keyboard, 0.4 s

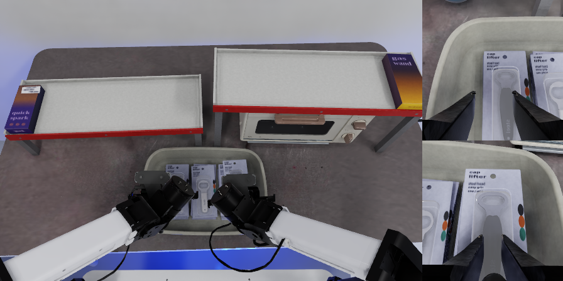R 78 795 281, -3 75 66, 100 -1 6, 18. L -118 769 284, -2 75 66, 100 1 2, 36. Camera 873, 0 88 48, 100 0 0

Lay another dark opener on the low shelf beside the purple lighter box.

R> d17 r31 w3 x18 L> d6 f12 s1 x1
